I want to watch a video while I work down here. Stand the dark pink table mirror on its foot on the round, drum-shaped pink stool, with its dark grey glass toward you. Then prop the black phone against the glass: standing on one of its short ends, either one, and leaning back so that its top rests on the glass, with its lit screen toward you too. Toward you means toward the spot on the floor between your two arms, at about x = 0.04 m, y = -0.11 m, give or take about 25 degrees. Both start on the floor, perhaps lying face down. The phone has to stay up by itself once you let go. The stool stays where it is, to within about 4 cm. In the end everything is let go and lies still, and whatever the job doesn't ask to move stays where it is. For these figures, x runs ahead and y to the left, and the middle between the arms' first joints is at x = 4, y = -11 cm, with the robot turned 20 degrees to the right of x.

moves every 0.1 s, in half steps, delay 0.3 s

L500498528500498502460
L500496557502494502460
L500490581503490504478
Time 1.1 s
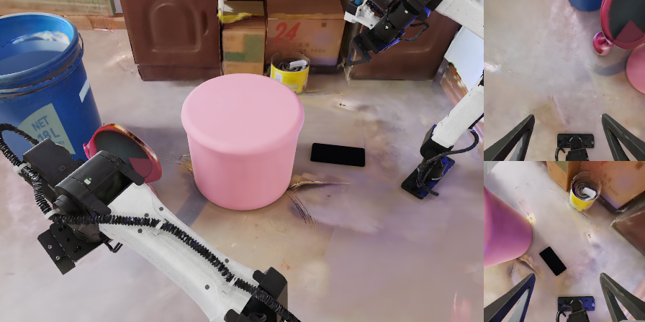C547 R579644479467587536573499568094 L437645339468589531572502569094

L493480588505482509500
L490472580506478511500
L489470576506472513500
L490468578506468515500
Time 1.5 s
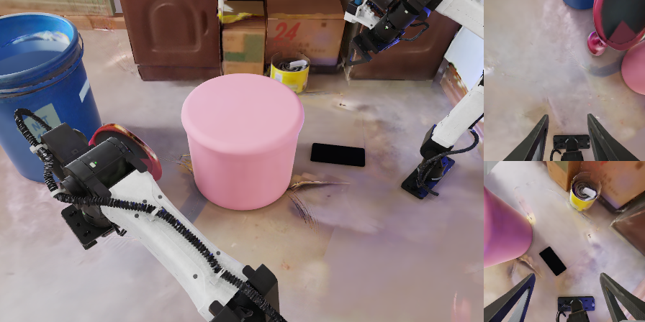C547 R579644479467587536573499568094 L440646350470590531573501568053

L491472576506468515500
L491474576507466517500
L489476574505464519500
L491476572505464519500
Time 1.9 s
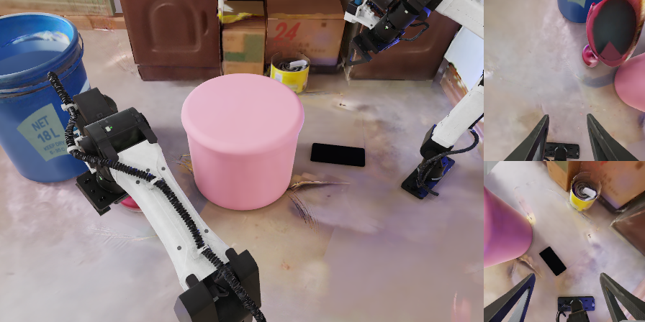C547 R579644479467587536573499568094 L441643364463588529567503574053

L493484572505466521500
L496490565503464522500
L497494559501466522500
L497498561504468526500
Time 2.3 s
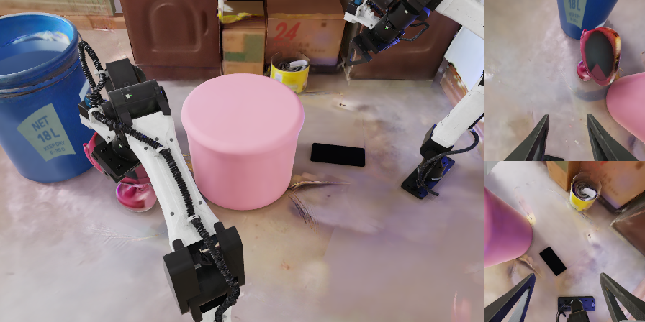C547 R579644479467587536573499568094 L441641380453584528558505581053

L497506559504468528500
L496506557504470530500
L496506565509472531500
L496506567511474535500
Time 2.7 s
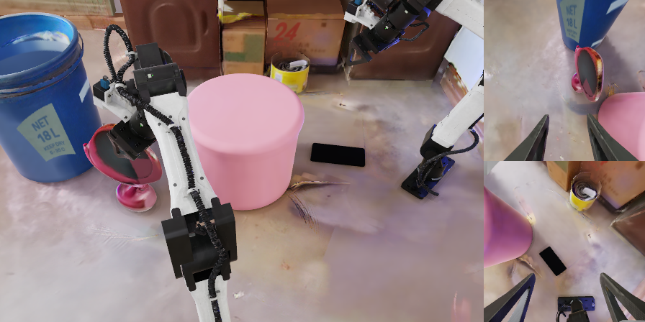C547 R579644479467587536573499568094 L442642393442578524547508588053

L496506567513476534500
L494506568515480534500
L491506560517482532500
L489504550516484528500
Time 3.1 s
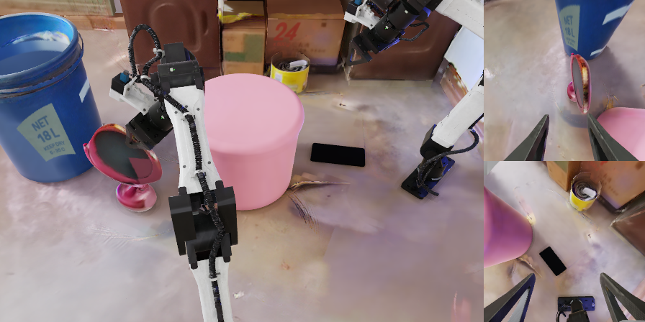C547 R579644479467587536573499568094 L444647405431570520538511592053

L488502542514486526500
L491504534509488521500
L485506524507490517500
L482506515504492514500
